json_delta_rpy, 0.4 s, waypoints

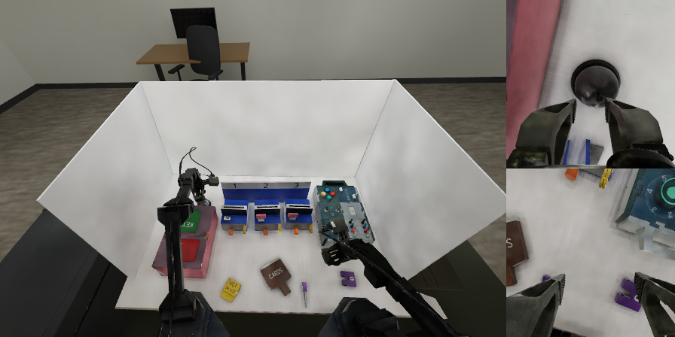R 219 -231 200, 40 11 -91, 31 -95 3, 66. L 548 364 76, 1 1 -100, 96 29 2, 32. Camera -123 36 1010, 69 4 -72, 3 -100 -3

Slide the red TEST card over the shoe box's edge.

{"right": {"position": {"x": -2.7, "y": 76.7, "z": -7.2}, "rotation": {"roll": -4.0, "pitch": -15.4, "yaw": 28.9}}, "left": {"position": {"x": -60.4, "y": 16.2, "z": 78.2}, "rotation": {"roll": 1.5, "pitch": -3.3, "yaw": -11.9}, "grip": 0.58}}
